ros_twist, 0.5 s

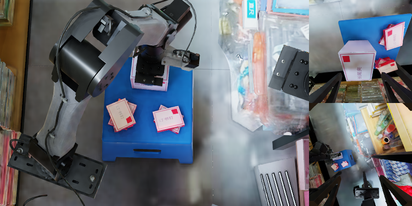R 277 -175 783, 46 0 -89, -1 -100 0, 92. L 320 123 398, -4 3 -100, -97 -24 3, 92. Camera -9 0 1459, 22 7 -97, 34 -94 1

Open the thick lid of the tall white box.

right_twist: {linear: {x: 0.000, y: 0.000, z: 0.000}, angular: {x: 0.00, y: 0.00, z: 0.00}}
right_gripper: {position: 0.092}
left_twist: {linear: {x: 0.020, y: -0.004, z: -0.022}, angular: {x: -0.03, y: -0.07, z: 0.01}}
left_gripper: {position: 0.092}
